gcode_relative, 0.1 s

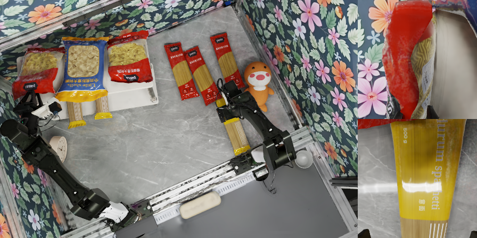R 229 -293 79, 1 3 -100, -8 -100 -3, 93. L 547 395 401, 91 -36 -19, -27 -17 -95, 24. Camera 51 44 1524, 17 -7 -98, -41 -91 0

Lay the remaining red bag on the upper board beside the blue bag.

T1 G91 G1 X0.0 Y0.0 Z0.0 A0.0 B0.0 C0.0 S93.2
T2 G91 G1 X0.4 Y0.3 Z0.3 A-0.1 B0.1 C-0.1 S12.3
